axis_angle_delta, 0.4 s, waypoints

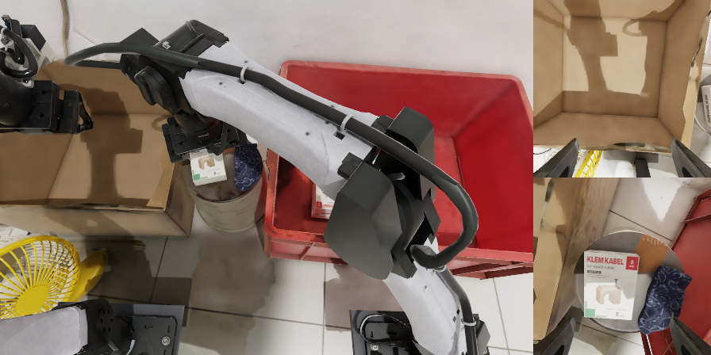R 323 118 269, 20 5 -98, 33 -94 2, 84. L 313 345 350, 34 3 -94, 4 -100 -2, 83. Camera 46 6 730, 43 1 -90, 3 -100 0

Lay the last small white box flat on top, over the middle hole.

right position: 0.5 1.6 -1.1; rotation: 0.24 -0.45 -0.86 5.5; gripper: 8.4
left position: -0.2 1.3 -0.4; rotation: -0.33 -0.46 -0.83 2.8; gripper: 8.4
